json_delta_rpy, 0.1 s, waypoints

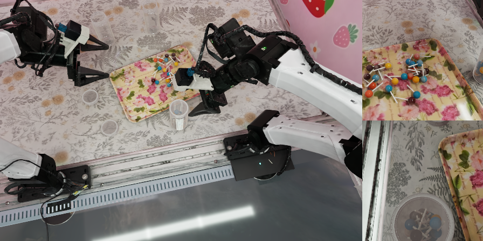R 119 -112 152, -2 71 -70, 100 3 0, 77. L 275 97 171, -8 -93 -35, -100 8 1, 94. Camera -146 -33 710, 35 -8 -93, -20 -98 1

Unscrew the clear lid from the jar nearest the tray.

{"right": {"position": {"x": 14.3, "y": 16.9, "z": -9.4}, "rotation": {"roll": -0.3, "pitch": -1.1, "yaw": -4.0}, "grip": 0.80}, "left": {"rotation": {"roll": 0.2, "pitch": 0.1, "yaw": -0.4}}}
